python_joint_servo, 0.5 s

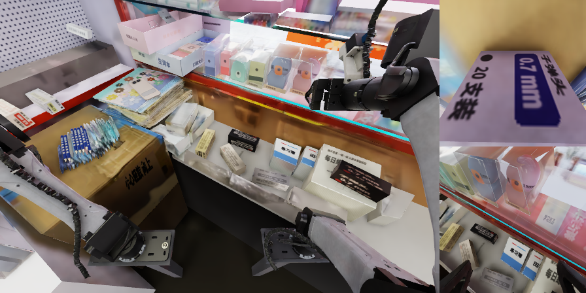R joints -18 52 65 -49 -14 -10, 272 -274 375, 82 0 -57, 0 -100 0, 93. L joints 60 121 101 -85 -4 15, 164 533 160, -19 -19 -96, 69 -72 0, 44. Camera -104 5 624, 65 -2 -76, -2 -100 1
right.servo_j([-0.306, 0.900, 1.129, -0.861, -0.251, -0.182])
right.gripper.move(0.093)
left.servo_j([1.039, 2.117, 1.768, -1.491, -0.069, 0.262])
left.gripper.move(0.044)

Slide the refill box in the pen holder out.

left.servo_j([1.007, 1.830, 1.613, -1.441, -0.141, 0.885])
left.gripper.move(0.029)
